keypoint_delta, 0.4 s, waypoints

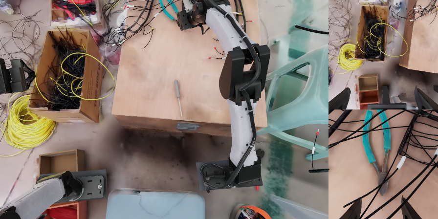R 109 669 569, -21 84 50, 92 0 39, 55. L -339 419 198, -1 88 47, 100 -3 7, 92. Camera 731, 3 96 28, 100 -3 0

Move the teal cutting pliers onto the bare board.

R497538511504498508496498503 L500500500500499500500499500
